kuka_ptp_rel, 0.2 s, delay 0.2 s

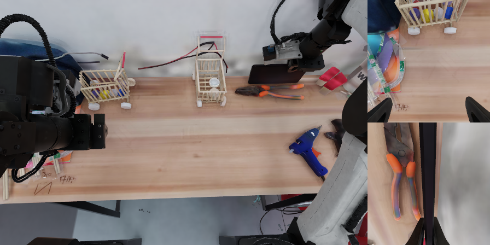R joints -14 127 113 -63 -3 -103, 473 -334 88, 23 0 -97, 97 0 23, 11. L joints -4 62 48 -49 -2 -4, 257 215 129, 45 0 -89, 0 -100 0, 94. Camera 57 4 545, 46 -3 -89, -3 -100 2

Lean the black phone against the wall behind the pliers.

R: PTP_REL {A1 0.08, A2 -0.18, A3 -0.27, A4 0.16, A5 0.01, A6 0.06}
R: GRIP(21.3)
